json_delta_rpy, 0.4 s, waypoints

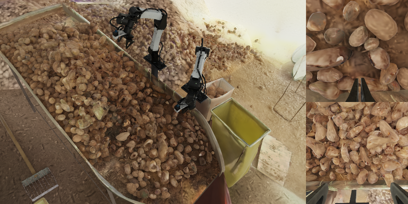R 275 -276 312, 48 -1 -87, -2 -100 0, 94. L 240 339 72, 33 -3 -94, -8 -100 1, 5. Camera 1114 997 1516, -42 -47 -78, -75 66 0

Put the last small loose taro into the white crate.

{"right": {"position": {"x": -0.2, "y": 0.1, "z": 0.1}}, "left": {"position": {"x": 21.6, "y": -0.9, "z": -47.9}, "rotation": {"roll": 0.4, "pitch": 0.3, "yaw": -0.3}, "grip": 0.04}}
